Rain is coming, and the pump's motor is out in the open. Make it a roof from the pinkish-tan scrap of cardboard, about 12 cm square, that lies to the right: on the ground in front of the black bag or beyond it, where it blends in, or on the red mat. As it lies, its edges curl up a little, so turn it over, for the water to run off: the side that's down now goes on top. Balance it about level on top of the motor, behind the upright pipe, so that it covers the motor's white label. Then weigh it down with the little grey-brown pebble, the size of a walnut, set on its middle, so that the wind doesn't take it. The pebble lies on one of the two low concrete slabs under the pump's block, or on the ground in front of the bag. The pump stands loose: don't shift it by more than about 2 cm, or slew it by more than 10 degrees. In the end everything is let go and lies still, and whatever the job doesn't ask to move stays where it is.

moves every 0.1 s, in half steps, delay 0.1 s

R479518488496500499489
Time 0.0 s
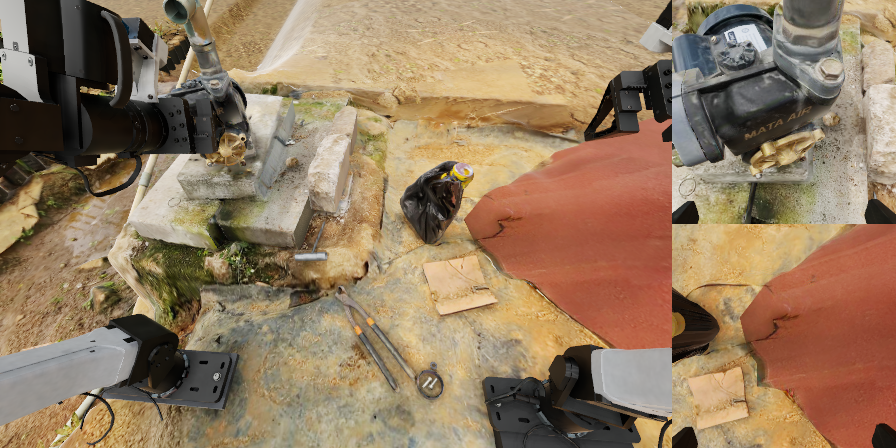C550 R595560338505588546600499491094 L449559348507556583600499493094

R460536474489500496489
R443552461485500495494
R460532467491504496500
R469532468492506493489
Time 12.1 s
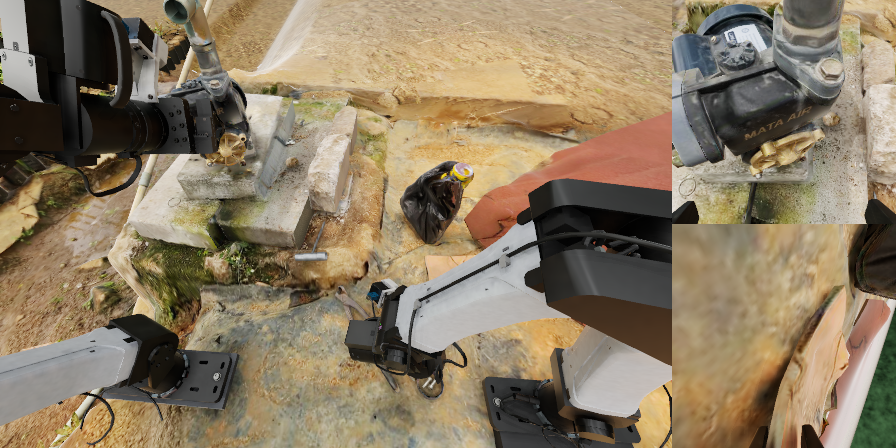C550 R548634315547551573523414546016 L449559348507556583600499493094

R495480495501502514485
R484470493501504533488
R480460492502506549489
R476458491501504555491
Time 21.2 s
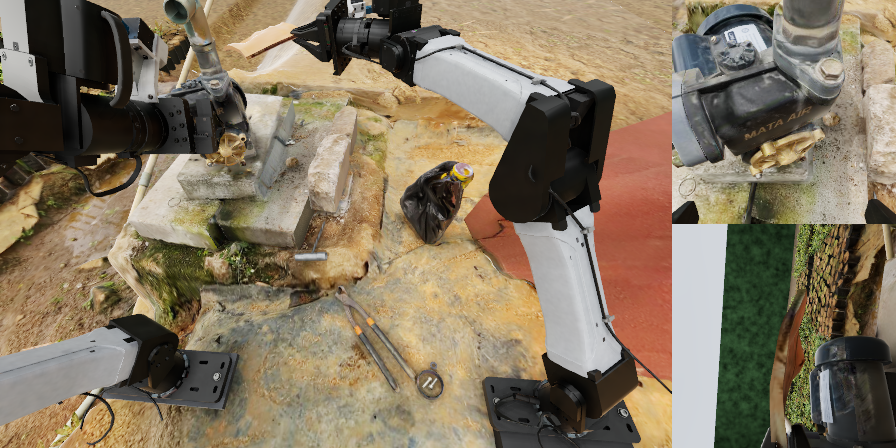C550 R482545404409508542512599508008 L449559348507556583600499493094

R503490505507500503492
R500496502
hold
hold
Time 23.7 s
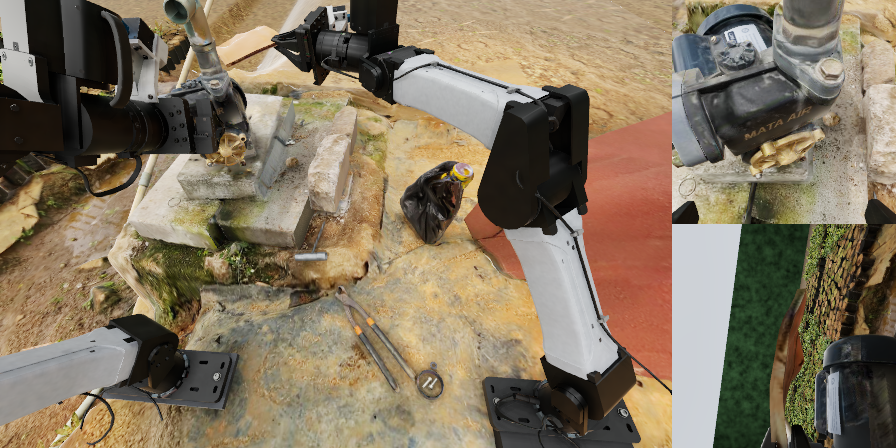C550 R472547401410502543508599514008 L449559348507556583600499493094

R434524487502512512492
R439520484502510510492
R430526476500508510492
R437526481500510510492
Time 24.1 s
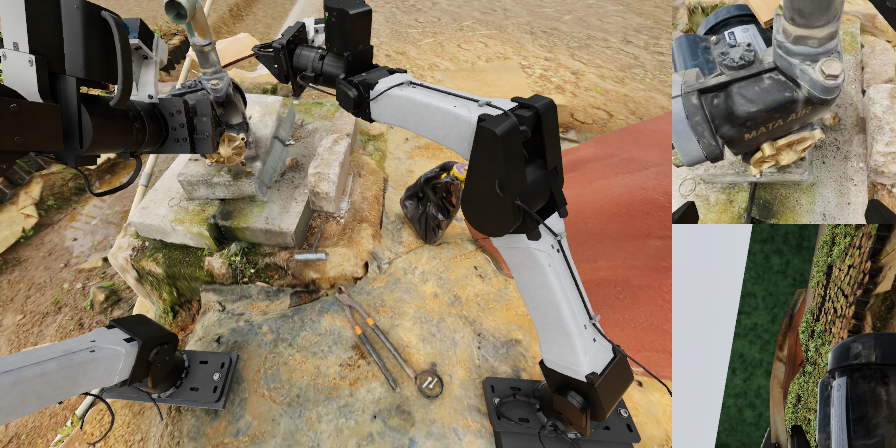C550 R462550398411497545506598516008 L449559348507556583600499493094

R453520491500510510492
R461522492500510510492
R471516490502508510492
R477508488502508510492
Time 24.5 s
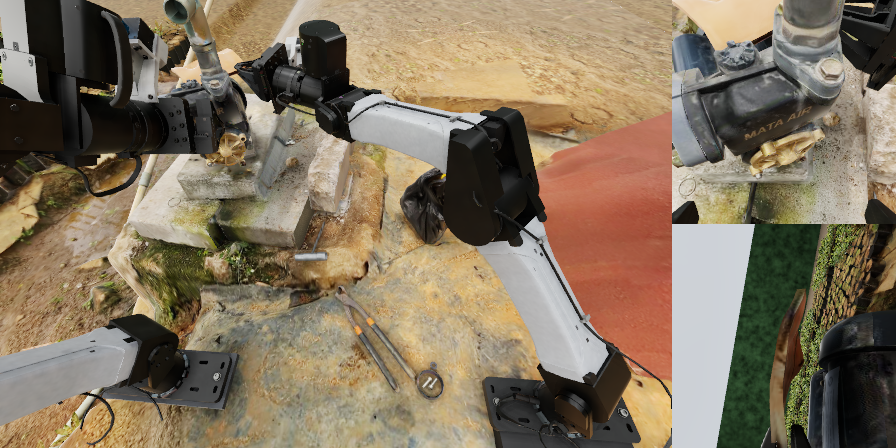C550 R454556396412496547504599517008 L449559348507556583600499493094

R483512485502506508492
R487520486499506504492
R489526488496504503492
R494518489
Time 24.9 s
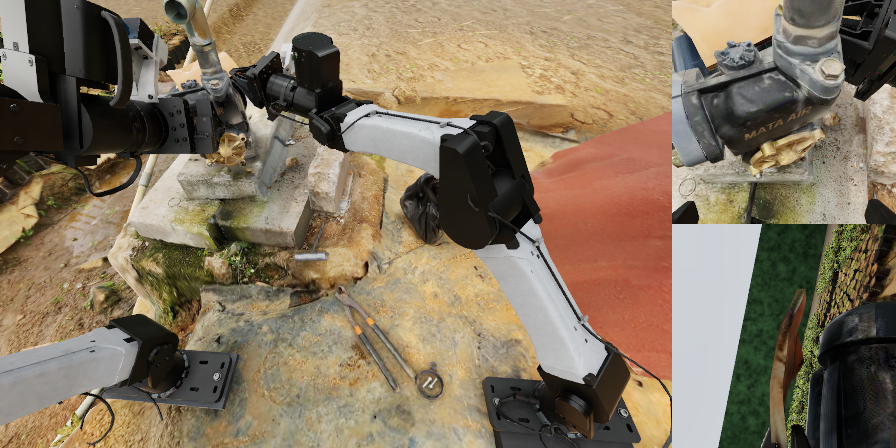C550 R452559394413494549503598517008 L449559348507556583600499493094

R496508489501504506492
R497506486501502506492
R497506486
R497504486
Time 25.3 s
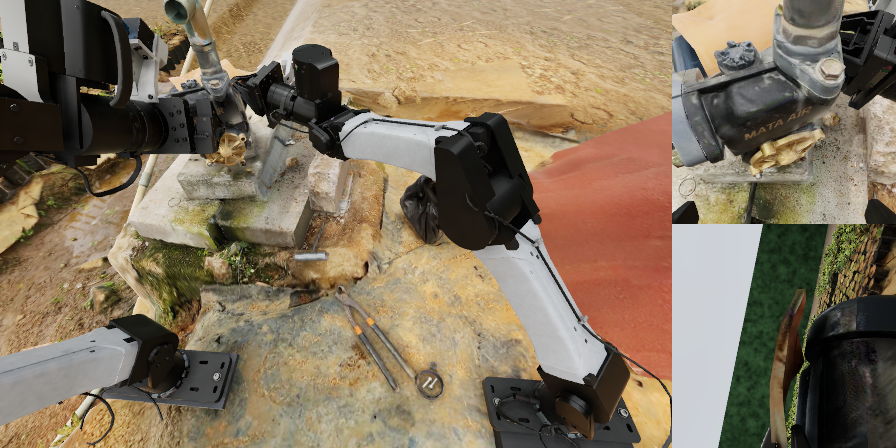C550 R452561393414492550502598519008 L449559348507556583600499493094

R496504489
R496502489
R496502489
R496502489
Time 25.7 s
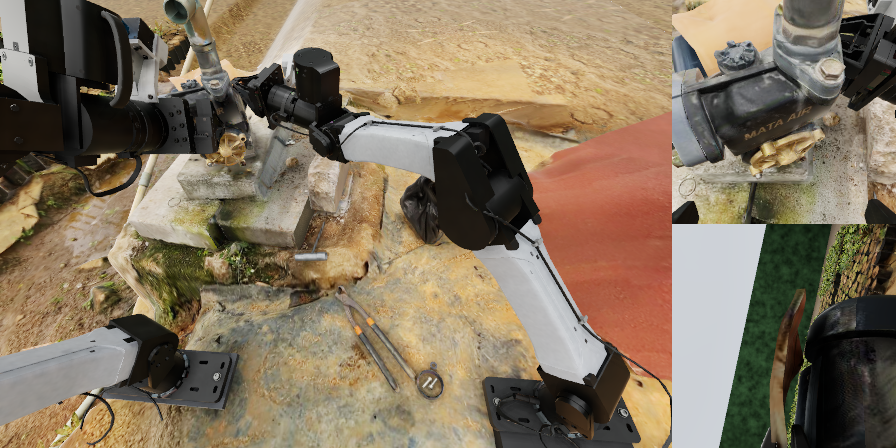C550 R452561393414491549501598519008 L449559348507556583600499493094

R496502489
R496502489
R496502489
R496502491
R496500491
R496500493
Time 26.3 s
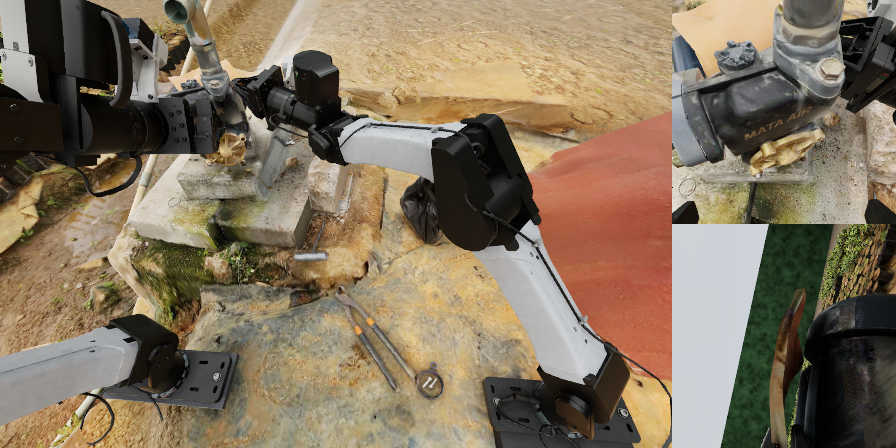C550 R452561393414490550500598520008 L449559348507556583600499493094

R498500492
R498500492
R498500492
R498500492
R498500492
R498500492
R497500495
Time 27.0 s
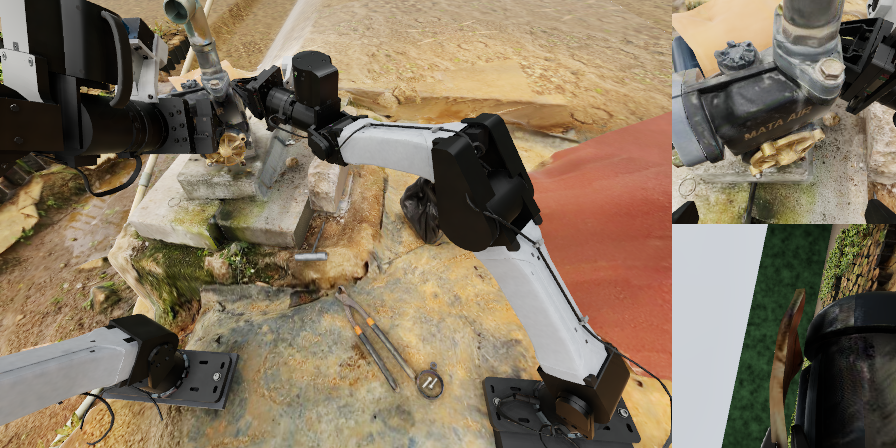C550 R452561393414491551500598519008 L449559348507556583600499493094

R500500498
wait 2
R493502497
R491504496
R489504496
R487504495
R487504497
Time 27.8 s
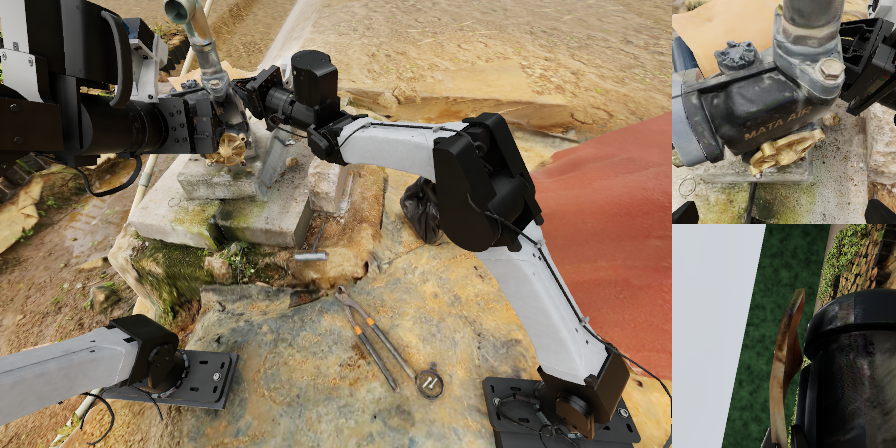C550 R452561392415491551501598518008 L449559348507556583600499493094

R489504496
R491504498500498500514
R491504498500498500506
R491502498
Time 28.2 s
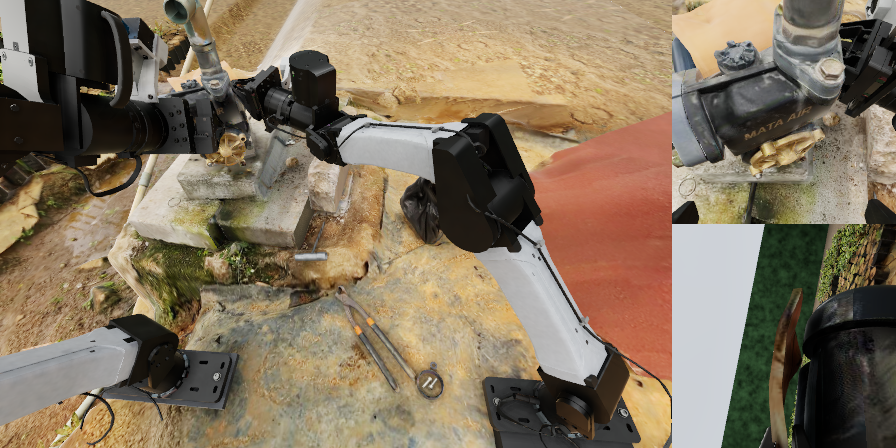C550 R451562392414493551502599517013 L449559348507556583600499493094

R496494501
R499490504505500503500
R499486504505500505500
R498486502505500505500
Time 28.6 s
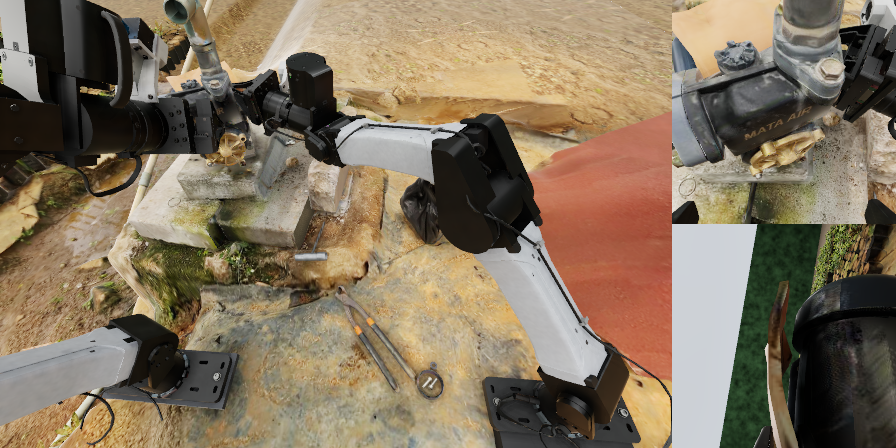C550 R450563391414495551503599515014 L449559348507556583600499493094

R512488500505500505500
R526490497505500505500
R540492494505500505505
R547488492507500505505
R563478487509498506500
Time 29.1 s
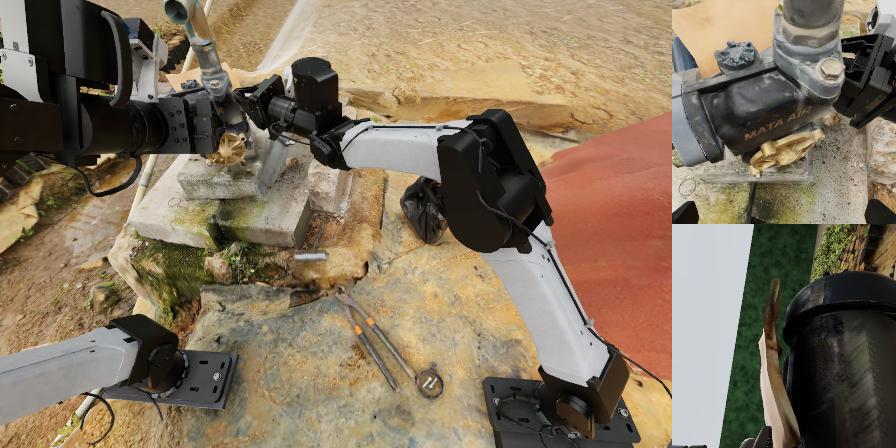C550 R454566389414497551504599513018 L449559348507556583600499493094

R578468482510498508500
R567456490512500510500
R574428495514506507482
R580416493515512503482
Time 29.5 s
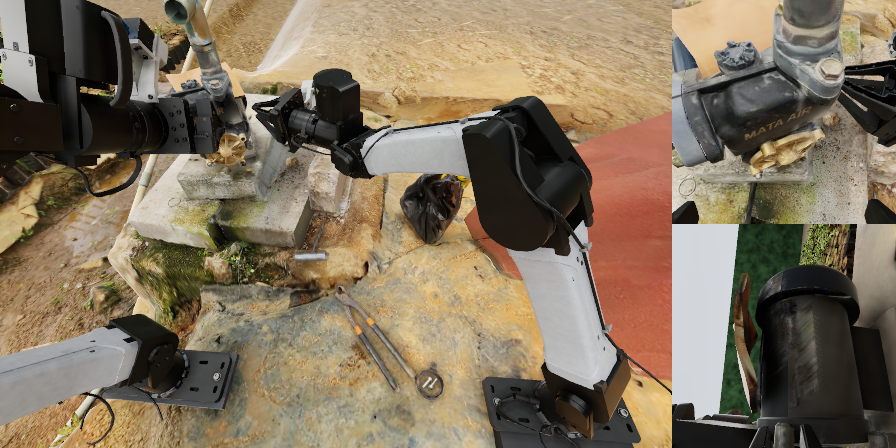C550 R463570386414502551508599509007 L449559348507556583600499493094

R593422487511516496494
R602428489510520490500
R603444495509524486500
R602462499506526480500
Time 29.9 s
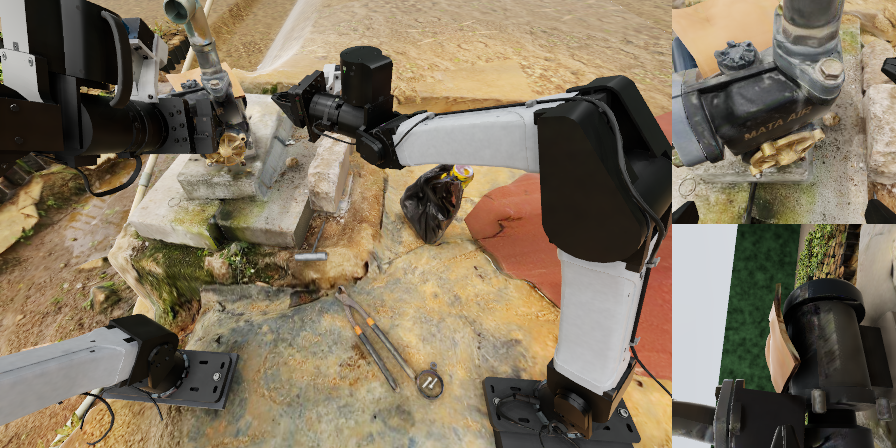C550 R474562382416505555512599509000 L449559348507556583600499493094

R575480509507522484500
R577486508505522483500 L521504494498508500481
R583488507504524481500 L540508487498516502482
R598486502503526477500 L556510482496524503490
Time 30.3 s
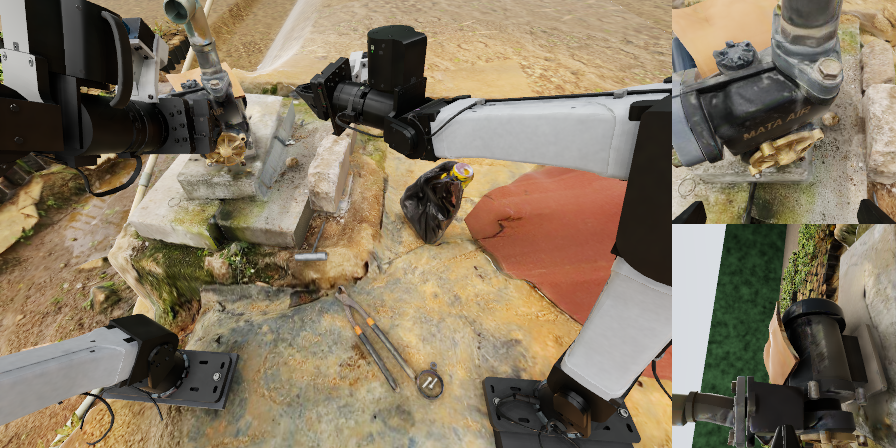C550 R487560379423515562523597505000 L451559347509556582599499489076

R581472506509522484500 L542512485496518503500
R583470505509522484500 L539518492495516505481
R585482505507522482500 L546524494491516508481
R598490502503526477500 L558530496490520510490
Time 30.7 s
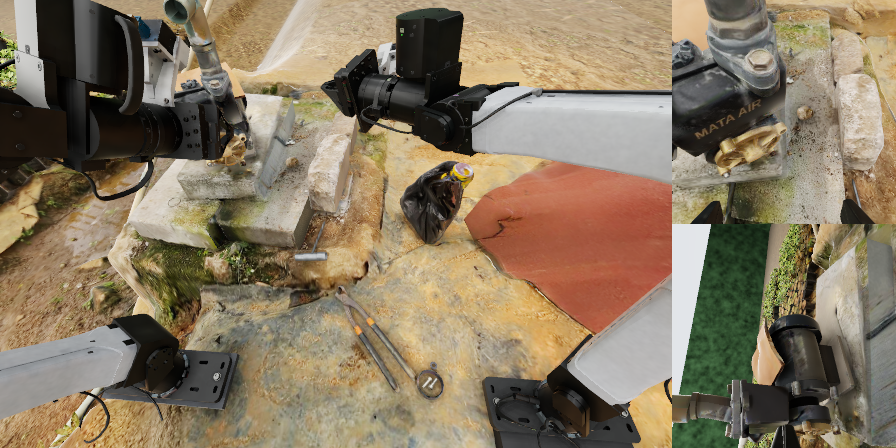C550 R498557376430522568531595502000 L458559344518556581598499479058

R579486506507522482500 L542522497491514508500
R581480506507522482500 L538522506492510510487
R585486505506522480500 L537522513492508510487
R600490501503526477500 L544518517492510510493
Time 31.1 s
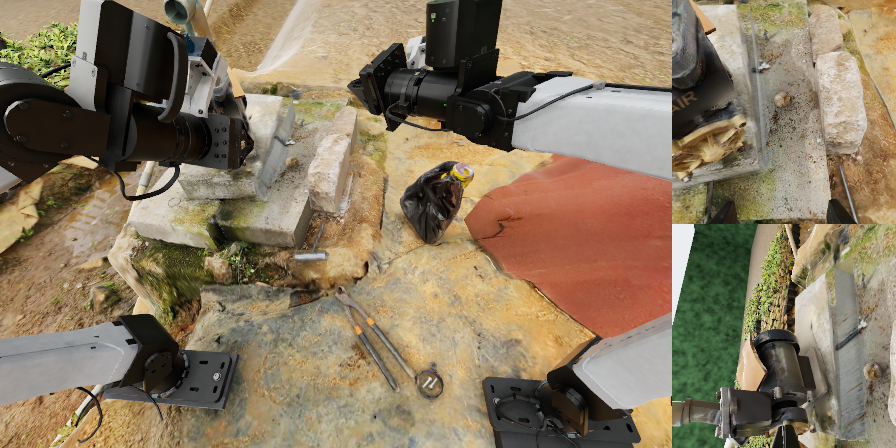C550 R508556374437527573538592499000 L464565345520563575596503472049

R582486503506522480500 L534508515495506507500
R580484502506522480500 L531506522496504509500
R584490501504522479500 L530508528494502509500
R600494501503526475500 L534514538492502512500
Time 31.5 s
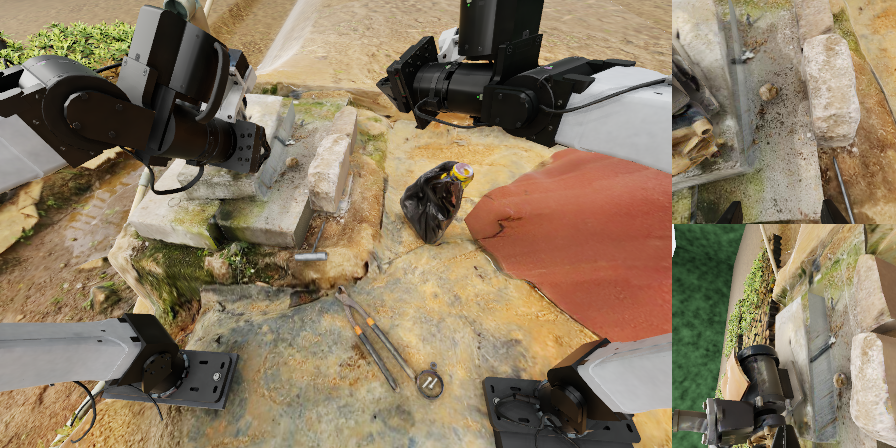C550 R520554372447533578546589494000 L470569348520568570595506468045

R582490503504522481500 L524514528494500509500
R582488501504522479500 L518516529494500511500
R585490498501522477500 L515514534496498509500
R600492498501526473500 L518520545494496511500
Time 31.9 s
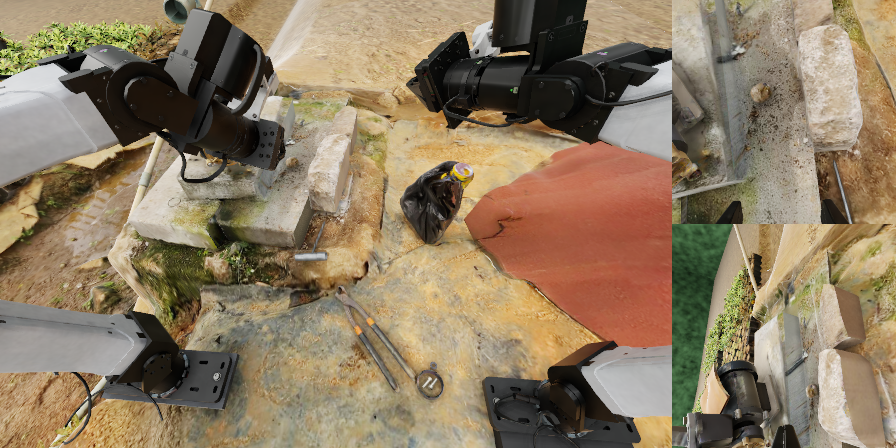C550 R532554370457539582553584488000 L475573353516573566594508467045

R582484501504520479500 L512518536494496511500
R550480506505514487500 L510522547494494511500
R525482513507508492500 L504524558494492511500
R515480515509506494500 L499522553494492511500
